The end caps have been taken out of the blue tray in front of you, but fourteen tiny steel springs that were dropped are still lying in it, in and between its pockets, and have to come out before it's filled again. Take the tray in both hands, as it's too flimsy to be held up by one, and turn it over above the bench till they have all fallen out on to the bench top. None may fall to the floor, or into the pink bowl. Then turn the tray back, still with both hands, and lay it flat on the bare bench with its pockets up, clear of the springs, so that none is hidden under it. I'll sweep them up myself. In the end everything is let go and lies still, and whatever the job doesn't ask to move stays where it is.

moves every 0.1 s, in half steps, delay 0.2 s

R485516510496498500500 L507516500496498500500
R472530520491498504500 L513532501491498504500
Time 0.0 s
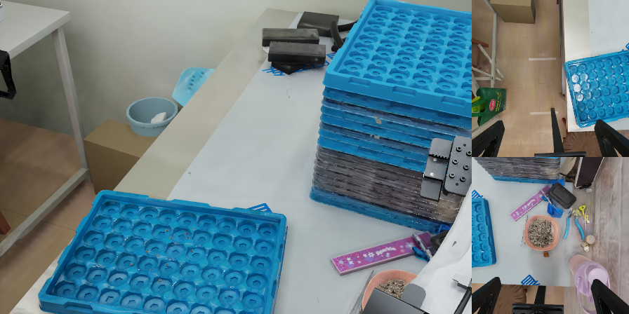C538 R569606364514589543593503464095 L406605428519588543592498462095

R456548531486496504488 L520550501484496505488
R452556536482500505488 L524558504482494505488
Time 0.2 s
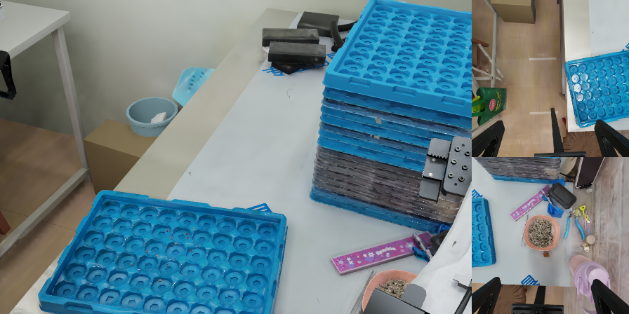C538 R567608366513590542594502466095 L407606428519589542592498462095

R454562536482502505493 L523560506482492505493
R457562537481504503491 L522562508483490506491
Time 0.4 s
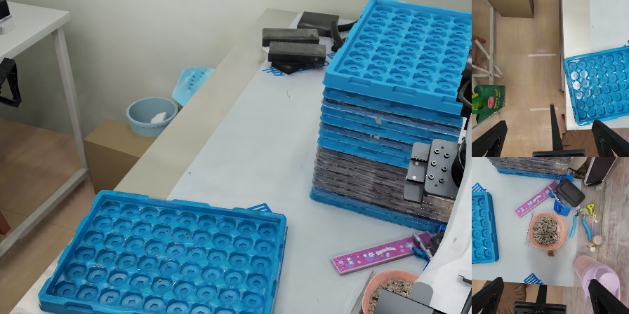C538 R562612368510592539595503469083 L409611428517591537592498462083

R457562537481506503491 L522562508483490506491
R456558538482506502500 L522560508483490506500
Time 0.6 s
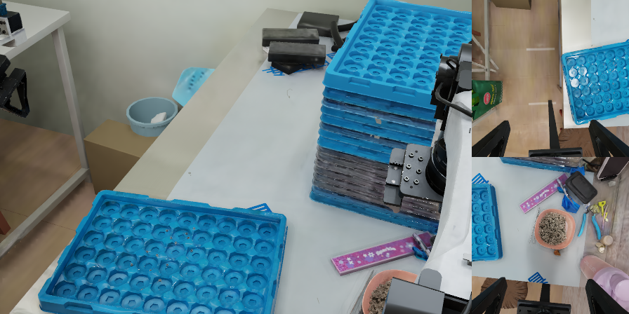C538 R558617371508594534596503471079 L411616428516593532593497463079

R454560536482506502492 L523560506483488506492
R453560535481504503492 L522562505483488506492
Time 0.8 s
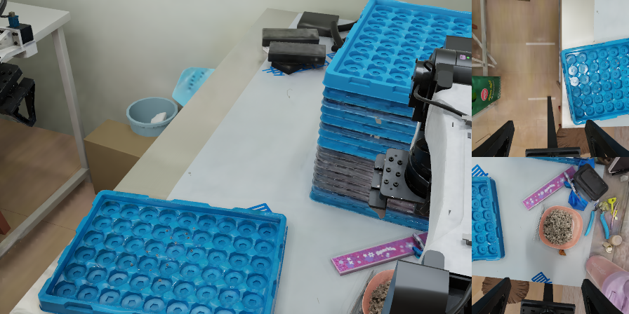C538 R553622375507595529596502472075 L413621429514595528593497464074

R455560534481504503495 L521560503481490507500
R453562535481504503491 L521562503481490507491
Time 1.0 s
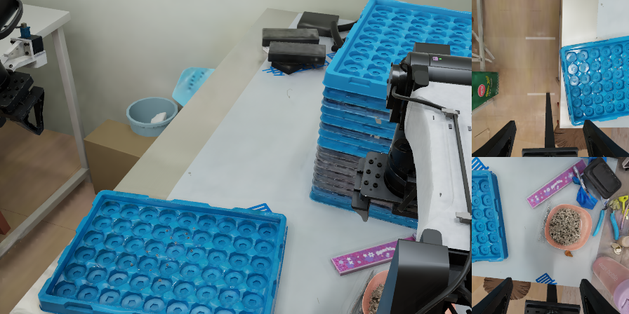C538 R549626378506597524596502472067 L415625429512596524594497466067

R453562535481504503492 L523564502481490507491
R452558533481502503500 L522564500481490507500
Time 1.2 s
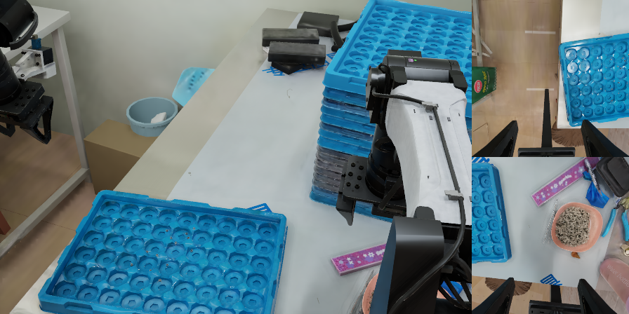C538 R545631381504598519596501473063 L417630430510598519595497468063

R451558534481502503491 L522564500481490507492
R450554537482500502491 L522562500479490509492
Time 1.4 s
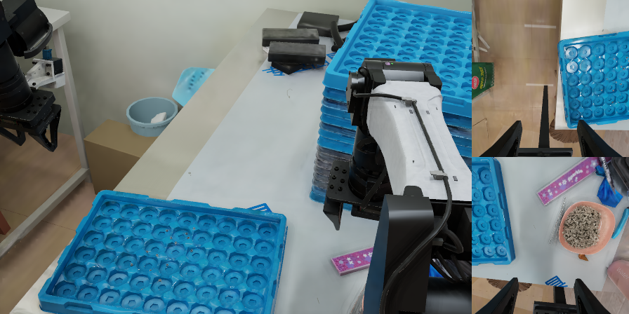C538 R541637384503599514596501474059 L419635430508599514595497469059

R449548540485500503495 L522562498479490509500
R447548539483500504492 L521564496479490509491
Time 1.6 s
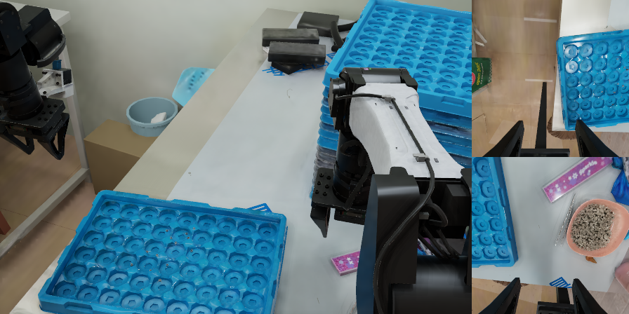C538 R537642386502600508597500475051 L422640430506599510596497471051

R444550538482500505492 L520564494479490509491
R444550536482500505500 L519564493479492509495
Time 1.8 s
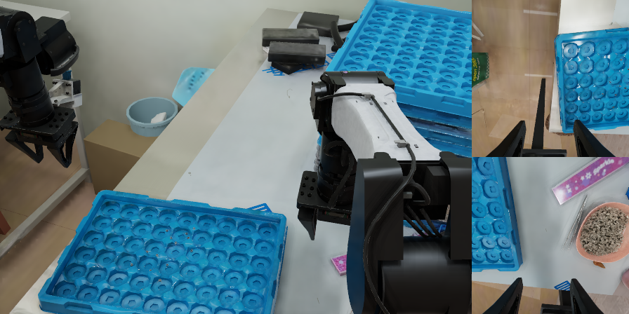C538 R533646390502600504597499476047 L424644431505600505596497473047

R444550531480500506491 L519562493478492510492
R449546524481500507491 L518558491478492507492
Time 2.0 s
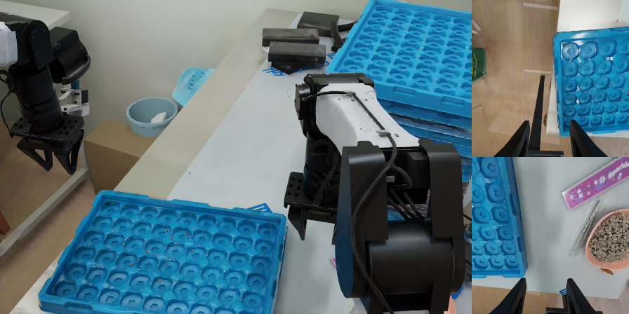C538 R528651394501600500597499477043 L426649431503600501597498474042

R454538518483500506500 L515548490480492506500
R462532508482500505500 L515536493484494505500
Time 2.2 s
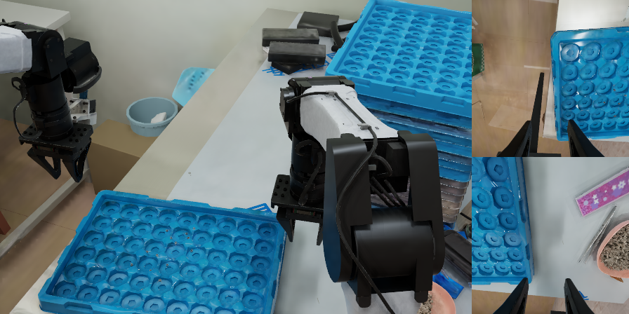C538 R524655398500600497597499478035 L427655431500600496597499476035

R469524501483502504500 L513524494488494503500
R473520496483502504500 L513518494489496502495
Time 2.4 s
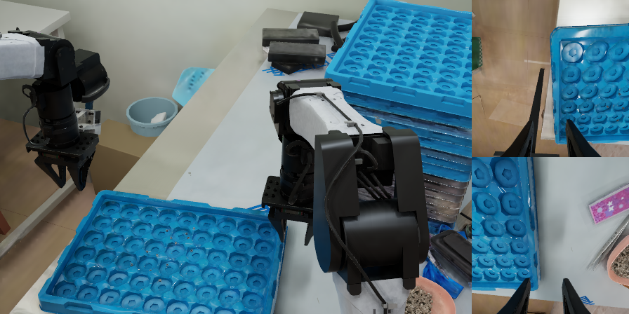C538 R522658400499600495598500478035 L428658431499600493597500477035

R479516490485502503500 L511512495491496501495
R481514489484500501500 L510510494491496501500
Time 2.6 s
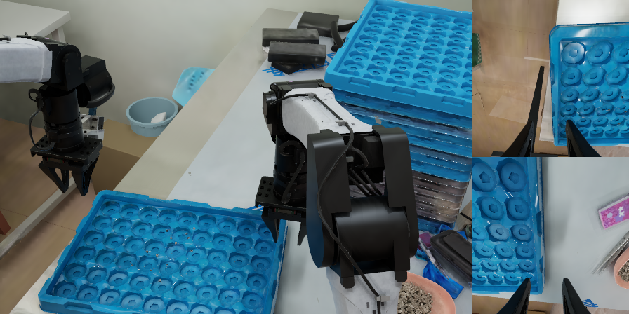C538 R520660401498600494598500478035 L428660431498600491597500478033

R482514490484500501500 L510510494491496501500
R482514490484500501500 L511510491489498502500
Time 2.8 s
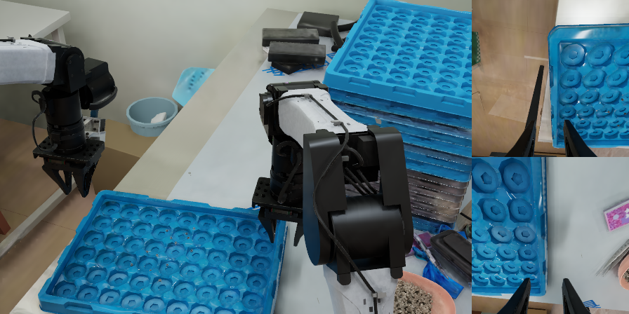C538 R519661402498600492598500478035 L429661432498600490598500478030

R482516488484500501500 L511512491489498502500
R484514486484500501500 L509512492489498502500
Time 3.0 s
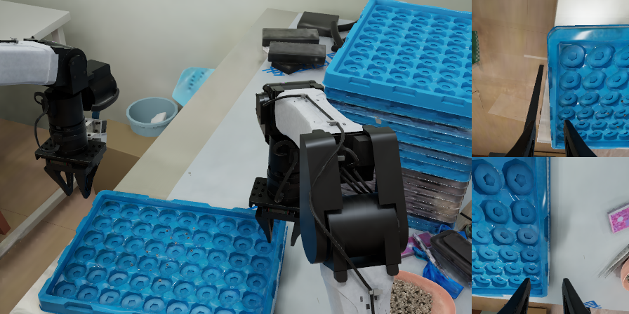C538 R518662403498600491598500478035 L429662432497599490598500479030

R487510484487500501500 L505506490491498501500
R491506482487500501500 L503502491493498500500
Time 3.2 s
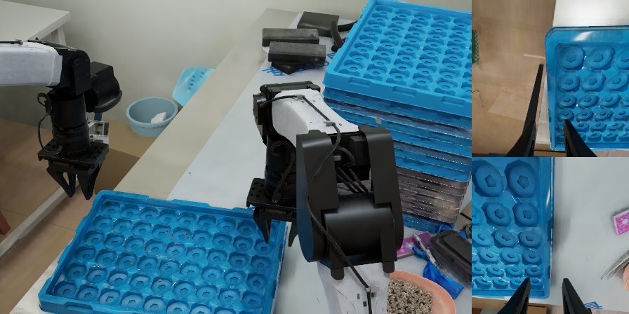C538 R517663404498599490598500478035 L430663432497599488598501479030

R494504480488500500500 L503498491493498500500
R494504480488500500500 L503498491493498500500
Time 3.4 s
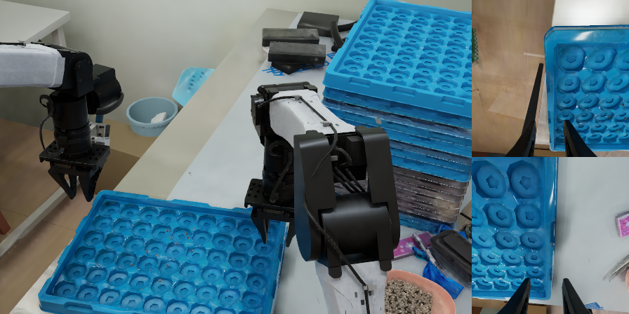C538 R516663404497599490598501479035 L430664432497599488598500479030

R495504482488500500500 L503498491494498502500
R495504482488500500500 L502498489494498502500
R495504484490500499500 L500500488494498502500
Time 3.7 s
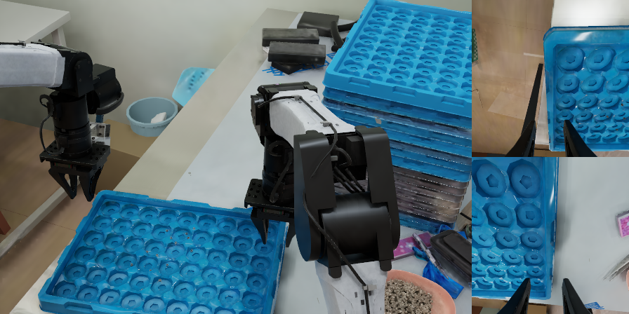C538 R516663403497599489598500479035 L431664432497599488598500479030

R497502488493500500500 L499500487494500502500
R497500492 L496500491
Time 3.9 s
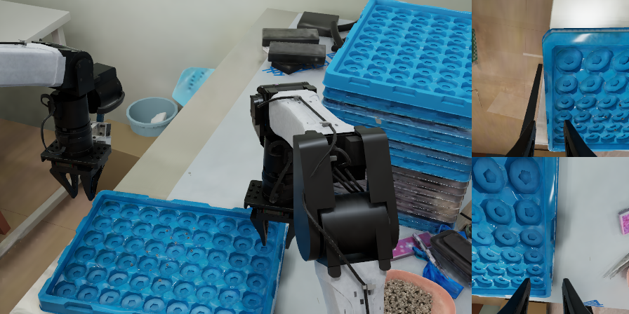C538 R516664402497599486598500479035 L431664432498599488598500480030

L498500494
hold
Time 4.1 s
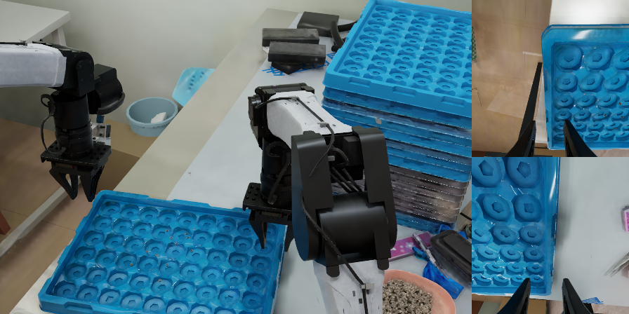C538 R515664401497599485598500479035 L431664431497599486598500480030

hold
hold
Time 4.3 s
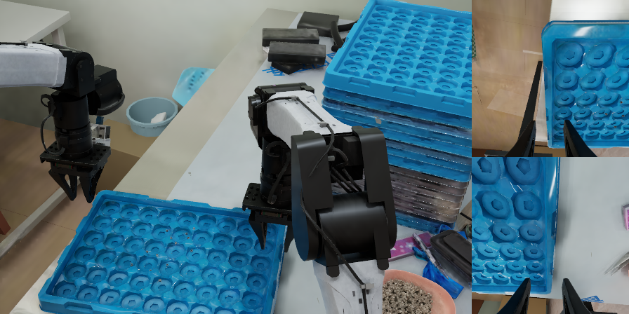C538 R515663401497599484598499479035 L431664431497599485598500480030

hold
R502520499498498501500 L499520491489498502500
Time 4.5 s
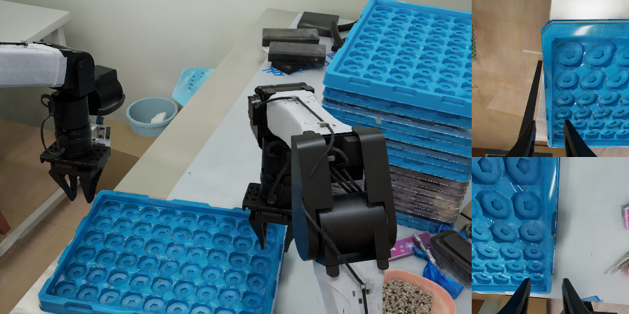C538 R515663401497599484598499479035 L431664430497599485598500480030

R502536496494496502500 L499538484479496504500
R502540496494496502500 L499542479477496505500
R504548495488496503500 L496540483479496504500
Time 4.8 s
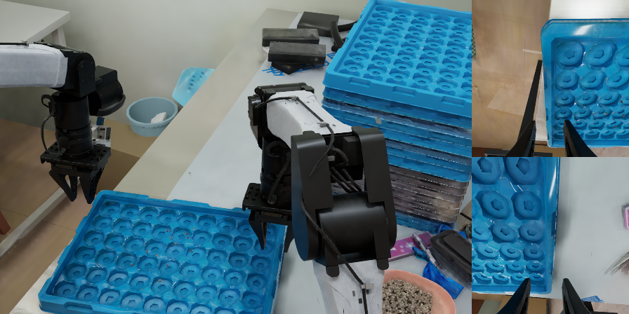C538 R515664401497599484598500479035 L431666430496598482598500480030

R504544495486496504500 L496530491483496504500
R503540498486496504500 L497524495485498503500
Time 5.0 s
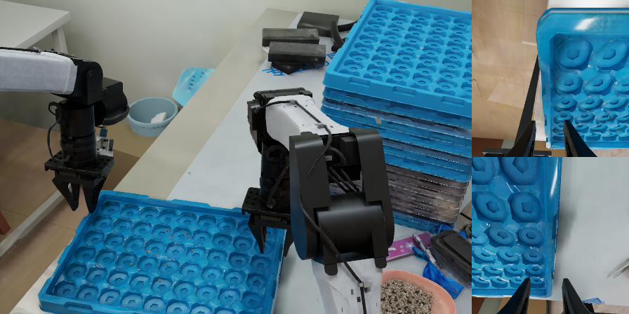C538 R515668401497598481598499479035 L431670428494597475598501480030

R503528501489496505500 L498524497487498501500
R504514500492498503500 L496518493488498500500
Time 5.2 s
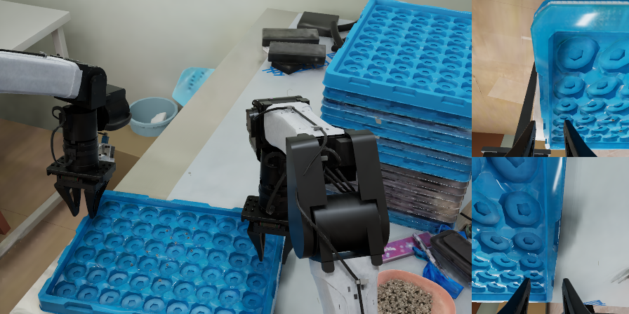C538 R515672400496597476598499479035 L431673428494596472598501481030

R508510497494498502500 L496514493491500501500
R508512495494498502500 L495512496493500500500
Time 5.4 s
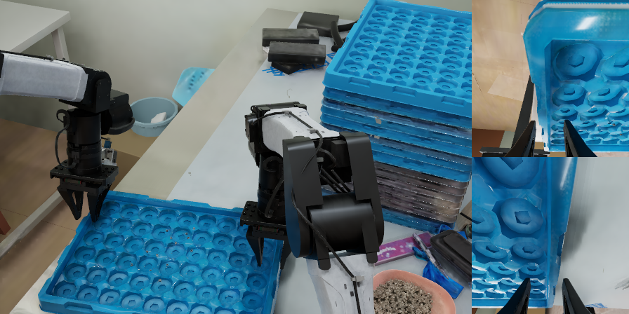C538 R514674401496597475598499479035 L432675428494595469598500481030

R508516495494498502500 L493514497493500500500
R508514495495498503500 L492512495494500502500
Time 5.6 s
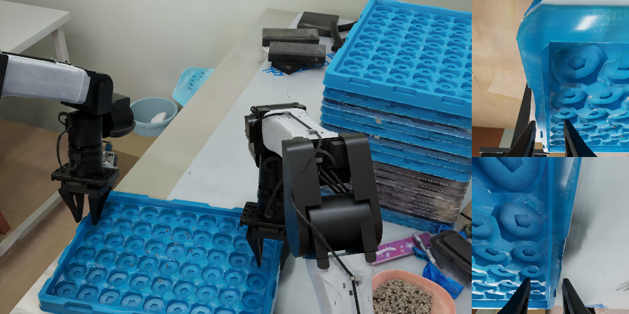C538 R514675401496596474598499479035 L432675428493595468598500481030

R508510497 L493510497
R508506497 L493508500
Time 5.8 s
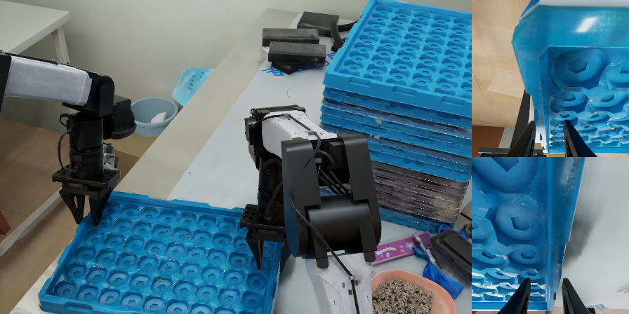C538 R514676400496596472598499479035 L432677427493594467598501481030

R506506498 L493506500
R506506498 L493504500
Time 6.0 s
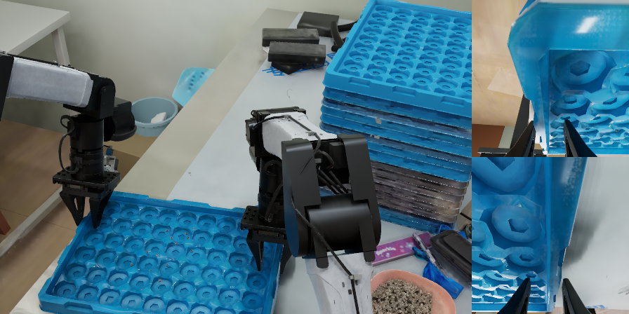C538 R514676400495596472598499479035 L432677427493594466598501481030

R508506497 L493504500
R508506497 L493504500
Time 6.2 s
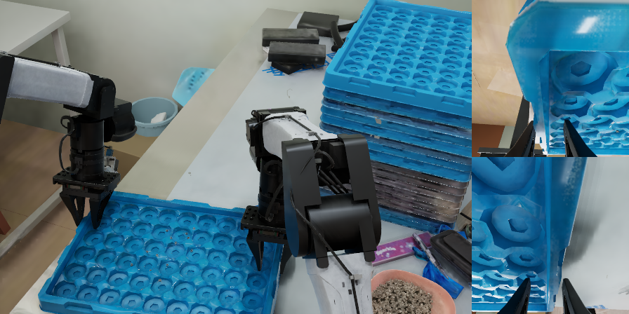C538 R514676400495596472598499479035 L432677427493594466598501481030

R508506497 L493504500
R506506498 L494504499
R505506497 L494504499
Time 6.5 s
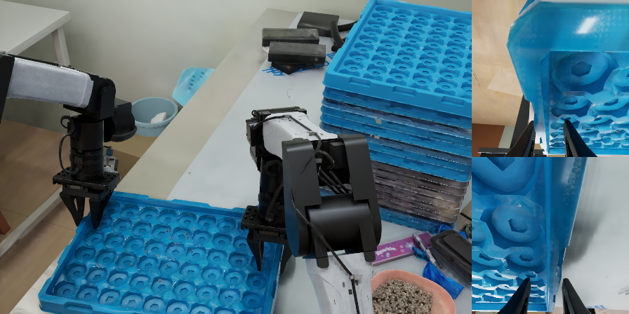C538 R515676400495596472598499480035 L431677427493594466598501481030

R501504497 L496504498
R501504497497498499465 L498504497497500499469
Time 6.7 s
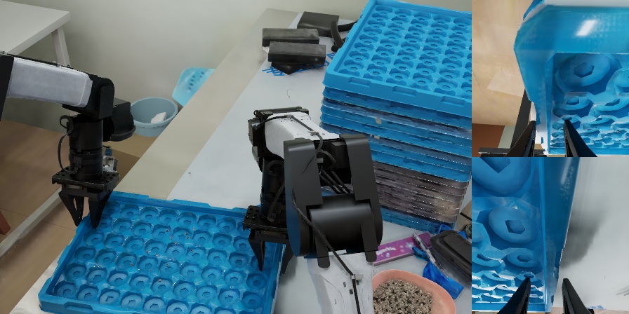C538 R515676400495596472598500480035 L431677427493594466598501481030

R500502500500500500465 L499504498498500501469
R494500502501500502487 L504502495498498497489
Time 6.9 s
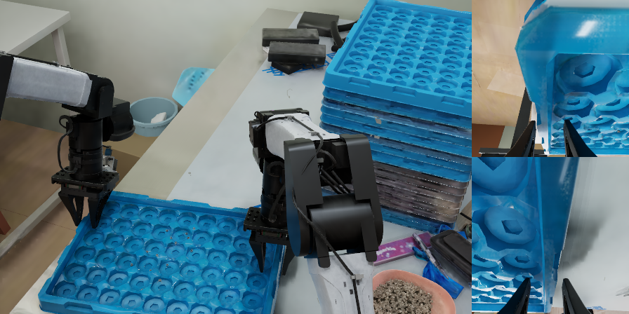C538 R516677400496596471598498481013 L430677428492594466598502481012

R493500504501500502489 L507502496499500498488
R493500504501500502489 L507502496499498498488
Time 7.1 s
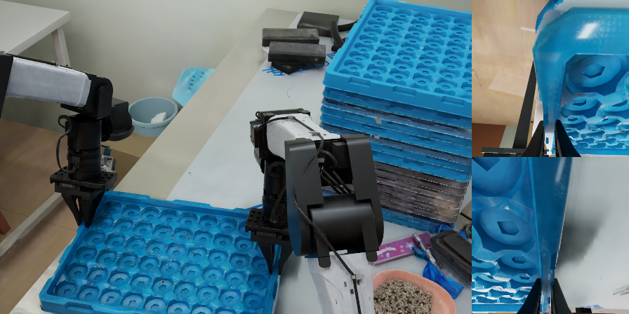C538 R516677400496596471598498481012 L430677428492594466598501481012

R495500503501502502489 L505502497
R495500503 L503502498
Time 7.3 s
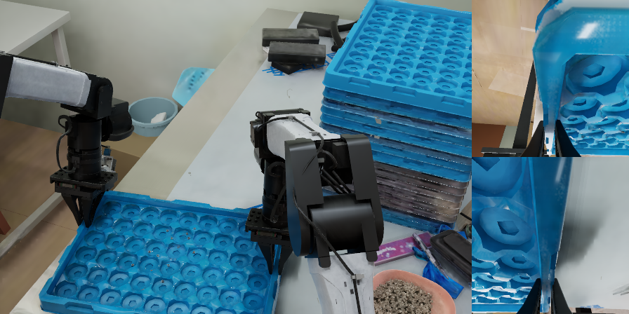C538 R516677400496596471598498481012 L430677428492594466598501481012

R495500503 L503502498
R495500503 L502502496
R495500503 L503502498
R496500505 L503502498
R495500503 L502502496
R497500502 L502502496
R497500502 L503502498
R497500502 L503502498
R497500502 L502502496
R497500502
R497500502
R497500502
R498492504 L501494497
R497484502 L501486497
R498466504504500502490 L502468499502498499490
R496450505507500500490 L503450501505500497490
R496430512516502499490 L502428511514500496490
R497414521524502497490 L501406521523500495490
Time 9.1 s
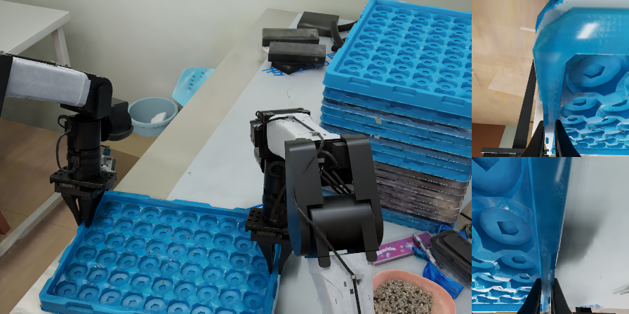C538 R516676400496595471598498481012 L430677427493594466598501481012

R496398534537502495490 L503386538536502493490
R497386547548504490490 L505372556546504490490
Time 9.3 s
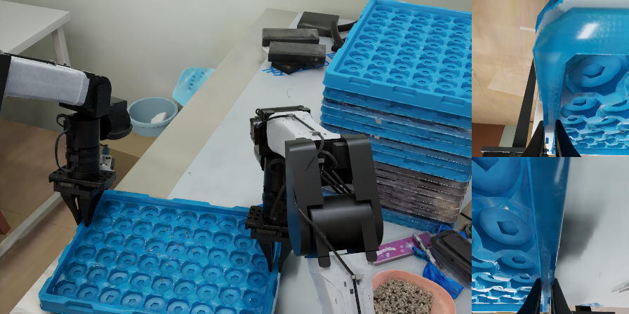C538 R516675400496596472598499481012 L430675428493594467598501482012

R498388560556506488490 L509374573555506486490
R498396568561508487490 L508380583560506485490
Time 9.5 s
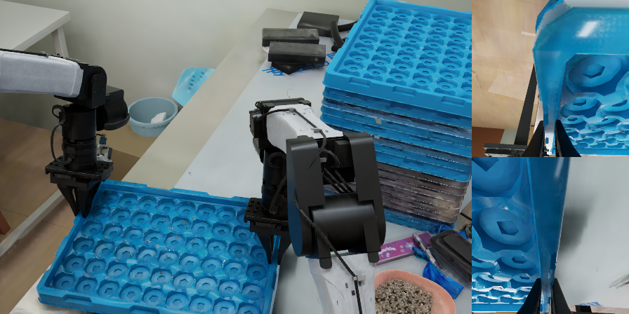C538 R516669403497598480598499480012 L430668431494597475598501482012

R497408573561508487490 L507392588560508485490
R499414579561508487490 L510398596560508485490
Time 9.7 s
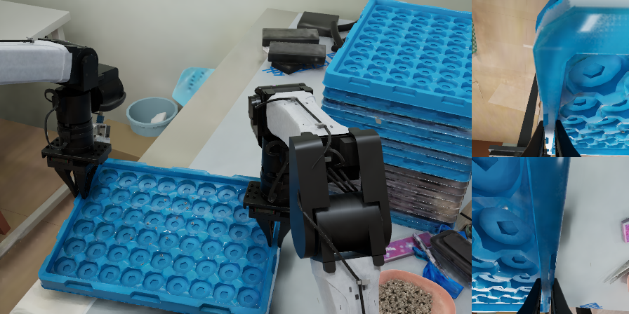C538 R516663407499600491598499479012 L430661435496599486598501481012

R502426570552506488490 L512412585551508486490
R503424574553506487490 L514412588552508485490
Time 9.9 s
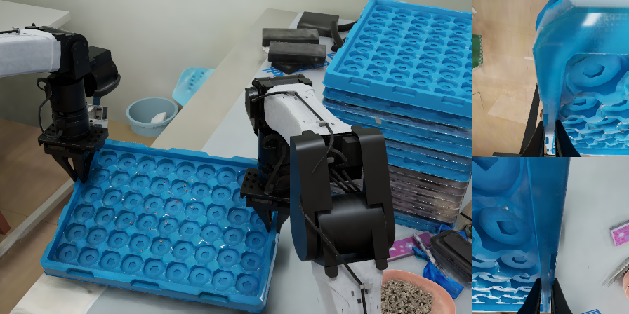C538 R515659411501600502598499478012 L429656441498600497598501480012

R503420579555508486490 L515406593555508486490
R504420573552506485490 L513406587552508485490
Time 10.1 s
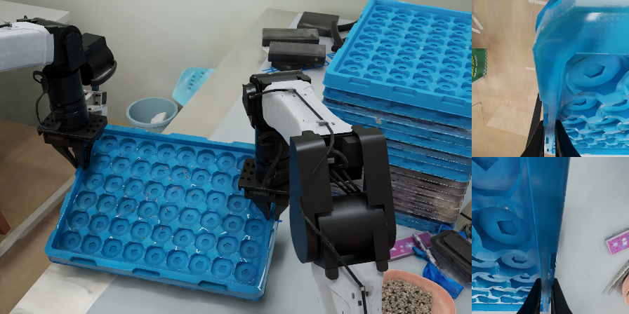C538 R515658416503599510597499477012 L430654445500600505598501479012

R504414581557508485490 L515398593557508485490
R507408588562508482490 L516394599560510483490
